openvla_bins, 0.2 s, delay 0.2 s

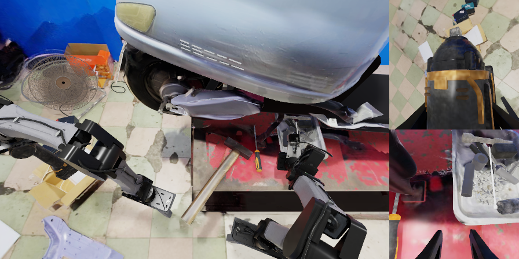R 389 108 796, 18 -24 95, 98 3 -18, 36. L -573 42 614, -50 29 81, 75 -32 58, 65. Camera 812, 0 -51 -86

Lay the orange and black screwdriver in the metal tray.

113 129 127 125 122 130 140 128 128 128 128 128 128 67
